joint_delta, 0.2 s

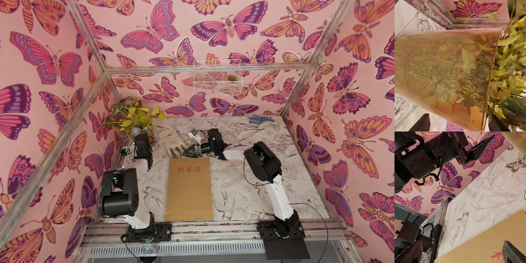R joints 36 132 83 32 -63 35, 351 139 133, -17 98 -12, 64 2 -77, 80. L joints 4 92 43 24 -19 -98, 438 389 149, 84 38 -39, 36 15 92, 60. Camera -126 73 891, 64 0 -77, -2 -100 -2

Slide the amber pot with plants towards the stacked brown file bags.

R505518513511498502501 L500500500500500500501
